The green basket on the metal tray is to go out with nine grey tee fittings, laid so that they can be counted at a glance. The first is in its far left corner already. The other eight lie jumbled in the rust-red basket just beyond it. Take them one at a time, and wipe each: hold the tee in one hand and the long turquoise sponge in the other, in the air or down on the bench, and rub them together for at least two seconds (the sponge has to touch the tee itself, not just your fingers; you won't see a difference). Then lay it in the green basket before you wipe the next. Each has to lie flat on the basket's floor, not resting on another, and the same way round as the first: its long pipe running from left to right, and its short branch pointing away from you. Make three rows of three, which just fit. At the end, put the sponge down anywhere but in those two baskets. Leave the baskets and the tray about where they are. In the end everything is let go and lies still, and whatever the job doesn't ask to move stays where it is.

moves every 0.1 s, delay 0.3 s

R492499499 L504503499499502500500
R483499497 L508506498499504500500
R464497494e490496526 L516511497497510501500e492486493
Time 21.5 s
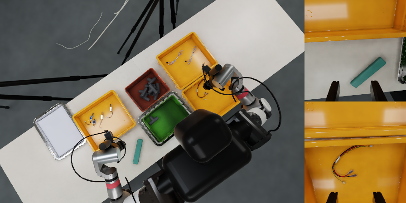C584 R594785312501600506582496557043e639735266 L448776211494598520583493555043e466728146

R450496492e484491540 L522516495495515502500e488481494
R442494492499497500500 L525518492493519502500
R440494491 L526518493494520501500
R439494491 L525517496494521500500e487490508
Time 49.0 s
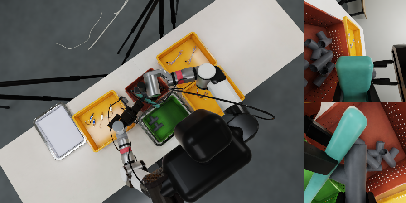C584 R499777294500600500489500599023e563704301 L487780286543517589527404506028e476747180

L496497504e502501506
L486495509e497499513
L478492514
L480493512
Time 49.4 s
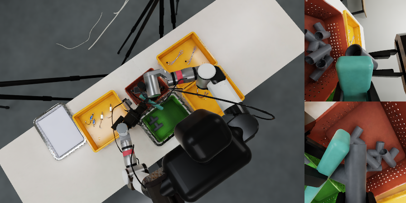C584 R499777294500600500489500599023e563704301 L491781284544517588526404506028e478748177

L485495509
L497500502
L506502497
L516504492
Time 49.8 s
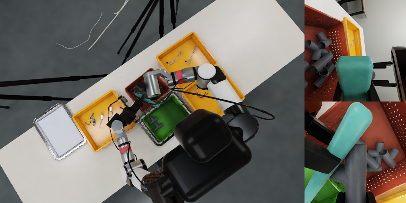C584 R499777294499600500489500599022e563704301 L485779288544517588526404506028e476747182

L523506489
L521505490
L517503492
L505499499
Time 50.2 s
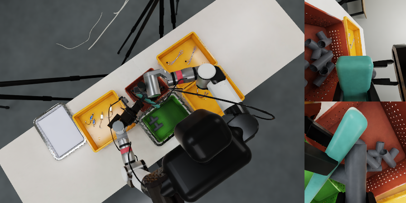C584 R499777294500600500489500599023e563704301 L487780286543517589527404506028e478748180

L496497504
L485494509
L478492513
L480494512
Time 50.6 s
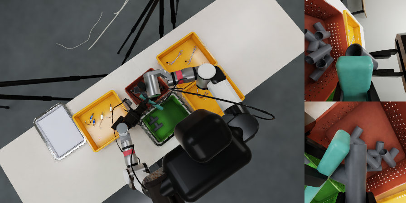C584 R499777294500600500489500599023e563704301 L491781284544517588526404506028e480749178

L485497509
L492498505
L497498502
hold
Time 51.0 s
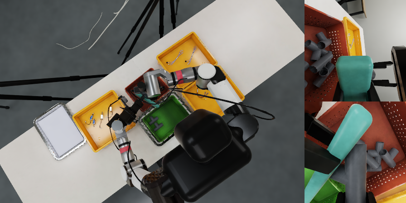C584 R499777294499600500489499599023e563704301 L485779288544517588526404506028e476747182

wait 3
R502502495500507500490 L496498494
R504504490501513500490 L492496487500499499490
R507507483502525501490 L485495472498498497490
R510509479503537502490 L480494459497497497490
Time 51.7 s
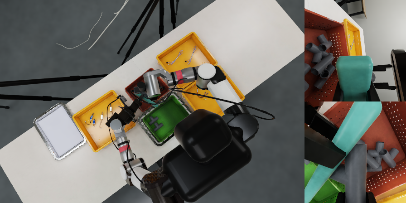C584 R499777293499600500492500600023e564704301 L483779288544517588526404506028e475746183

R511510477503541503490 L475494452497496496490
R511509478503543503490 L475494451498496495490
R510509478502544504490 L474494451497495495490
R509508480502543505490e505525489 L474494451497495495490
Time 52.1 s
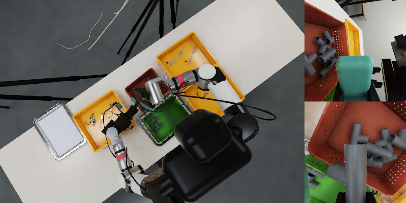C584 R502779285497600503536498593023e565708301 L477776276541517589522403508028e474745172

R509508480502543506490e505526487 L474495450497496495490
R508509479502544506490 L473496451497496495490
R508509479501544507490 L474495453498496496490e504491476
R508509479501543508490 L475496455498496497490e504491480
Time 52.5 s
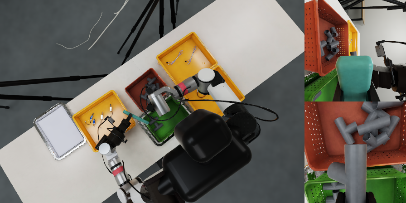C584 R505782276494599509587501550023e568717298 L466772256537517591513402513028e474741156

R509510479500543508490 L481497467499497497490
R509510477500544509490e502519483 L488499478
R510513477499542509490e502517483 L495499490
R510515477500538509490 L498500497
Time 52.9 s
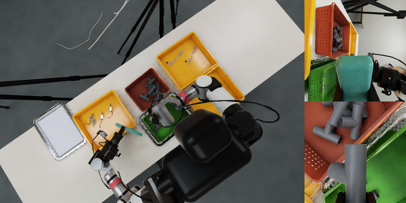C584 R509786267491598515598511484023e569727291 L456770238533517593506401515028e475737147

R508516487500528506490
R504515494500516503490
R502509502501508501490e499498502
R501504500e497495506
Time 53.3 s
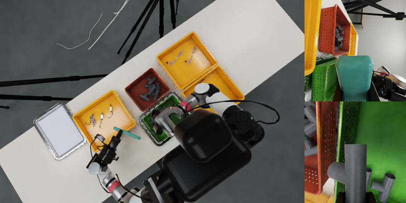C584 R512791257488597520570522432023e570735283 L454770234533517593506401516028e475736146

R500501505
R501501504
R501501504
R501501504
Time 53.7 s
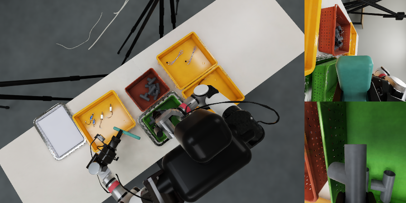C584 R512793256488597521562523425023e571736281 L454770234533517593506401516028e475736146

R501501504
R501501504
R502501504
R501501502
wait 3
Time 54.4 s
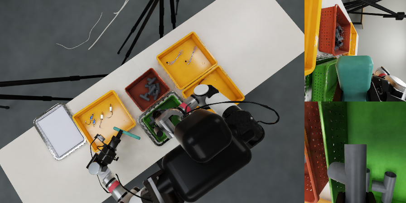C584 R512794257489597521562524425023e571736282 L454770234533517593506401516028e475736146

R501509501501500501507
R501518502
R504526503502500501500
R504529504503500502500
R504531501e503503498
R503530501e501503497
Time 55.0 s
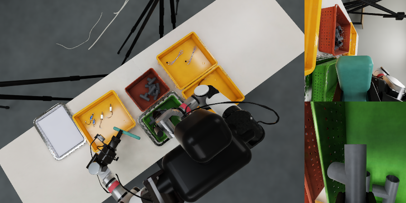C584 R512798257487597522561526425023e572737281 L454770234533517593506401516028e475736146

R501522501
R500515497
R499510496
R500509497
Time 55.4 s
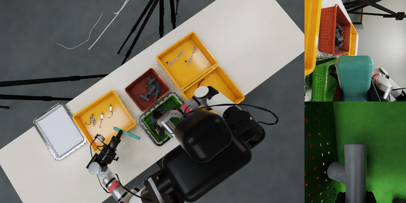C584 R513810258486596524561528426023e573738280 L454770234533517593506401516028e475736146

R501507498
R501505499
R501502499
R501501499
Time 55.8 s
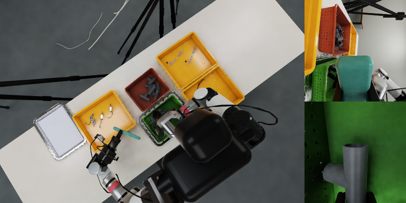C584 R512814257485596524561528426023e573739278 L454770234533517593506401516028e475736146

hold
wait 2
R501501499500500500514
R501501499500500500508
hold
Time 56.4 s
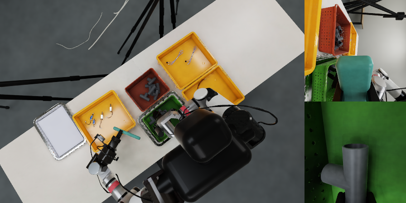C584 R512815257485596524561528426022e573739278 L454770234533517593506401516028e475736146

hold
hold
hold
hold
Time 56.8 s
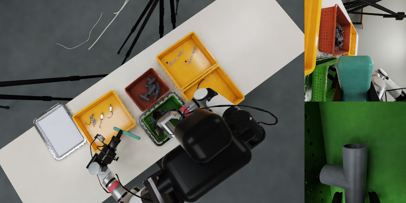C584 R513815257486596524561528426031e573740278 L454770234533517593506401516028e475736146

R500491500
R500483500
R499466503501492499500
R499453504501484497500
R490453513502473496507
R483458522503466495507
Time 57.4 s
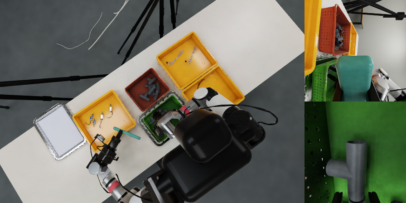C584 R513810256485596524563528428031e573738279 L454770234533517593506401516028e475736146

R477470532504464495500
R473480535504462495500
R474490539505463495500
R473494539505463496500
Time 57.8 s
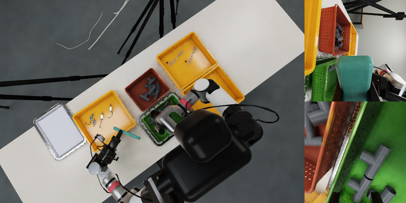C584 R509793261483597520590523462037e569728290 L454770234533517593506401516028e475736146

R475499538505462496500e499484510
R474500538505462497500e498488506
R473506537505463498500
R472509538506464498500
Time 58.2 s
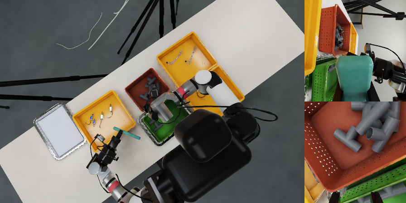C584 R498790276480597515596517521037e566716297 L454770234533517593506401516028e475736146

R478523528505467498500
R481534517505469499500
R491531507503480499500
R497522501501490499500
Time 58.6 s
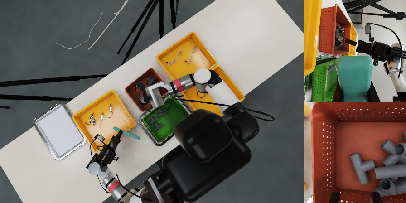C584 R487794290476597510569510572037e563712297 L454770234533517593506401516028e475736146

R498511500500495500500
R500503499
hold
hold
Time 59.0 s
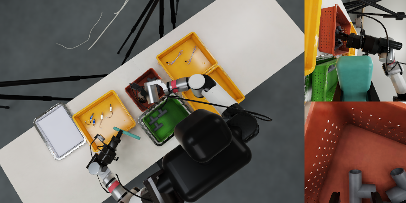C584 R483804293475596507547506588037e559715292 L454770234533517593506401516028e475736146

hold
hold
hold
hold
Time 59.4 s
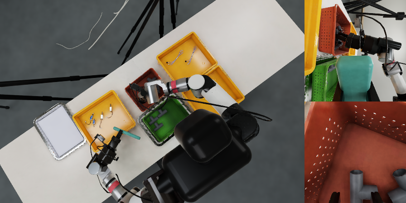C584 R483805293474596507547506588037e558716291 L454770234533517593506401516028e475736146

hold
R499508500
R497516501
R496523499
R496526498
R497520498
R498512498
R498505499500500500463
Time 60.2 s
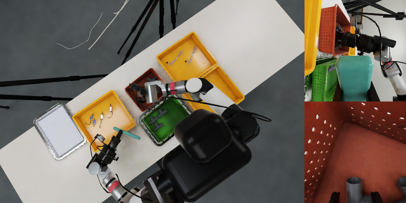C584 R481811294474596507547506588037e556719287 L454770234533517593506401516028e475736146

R499502498500500500463
R499500498500500500479
R499500499500500500479
R499500499500499500479
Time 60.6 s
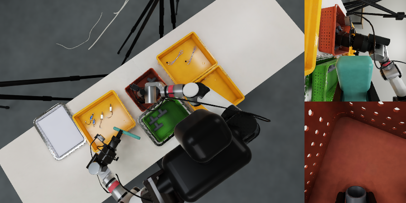C584 R481816294475596507547506588023e553721282 L454770234533517593506401516028e475736146

R499500498
R499500498
hold
hold
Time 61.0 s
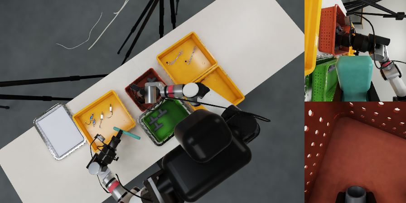C584 R481816294475597507547506588023e553721282 L454770234533517593506401516028e475736146

hold
hold
hold
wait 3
R499495498 L507500503
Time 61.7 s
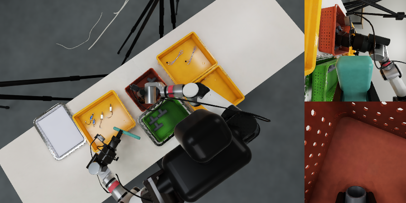C584 R481816294475596507547506588023e553721283 L454770234533517593506401516028e475736145

R499490496 L515500507
R500476494 L532500515
R501466491501501499490 L545499522
R509455495498508496490 L553498525
R519449500494516492490 L554497525
R526448509494520490490 L555497526
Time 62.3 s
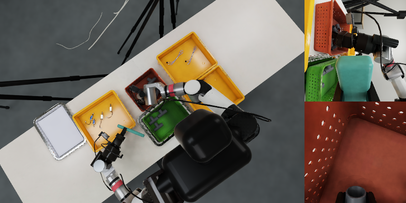C584 R481809290475597506548506588023e555718287 L463769239532517593506401516028e479737144

R530451512494522489490 L554497526
R528459513496518491490 L553496525e524512505
R524466513497514493490e513489513 L551496524e524512508
R517477509498509495490e510496508 L537496518
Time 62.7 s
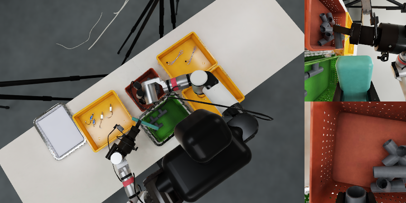C584 R490790290490599503568505573023e559709296 L485768250532517593506402516028e488741143

R511486506499505498490 L524497512
R505494502 L510499506
R502498502 L503499502
hold
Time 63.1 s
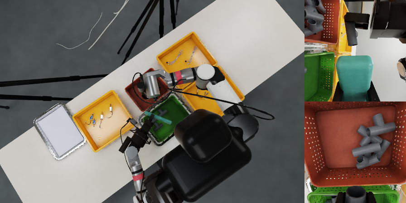C584 R498778294499600500580501559023e563704301 L502768258533517593506401516028e495744145

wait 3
L506504516
L511509532
L516508540
L516507542
